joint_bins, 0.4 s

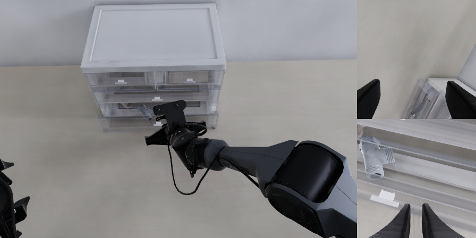R joints 40 129 -80 -88 22 110, 431 44 41, 71 20 -68, 28 -96 1, 10. L joints 20 46 -29 -14 42 -81, 208 348 190, 60 9 -79, 72 36 59, 67. Camera 12 32 697, 56 -1 -83, -2 -100 0

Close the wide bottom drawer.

126 135 118 123 132 135 29 128 128 128 128 128 128 173
